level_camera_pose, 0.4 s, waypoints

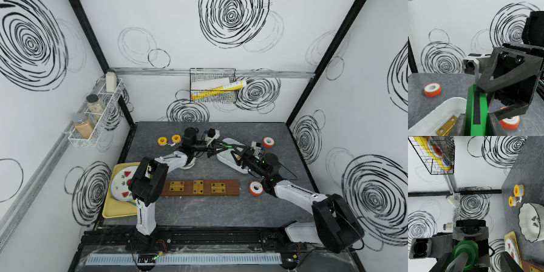R 159 667 475, -71 3 70, 1 100 -3, 49. L 117 659 488, 100 1 1, 1 -2 -100, 21. Camera 900, 2 77 64, 100 -2 0
R540667369429503570501600497049 L529665372600501501501498400021

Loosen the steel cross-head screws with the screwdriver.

R562664358429501570500600499049 L506666369599514498498500400000
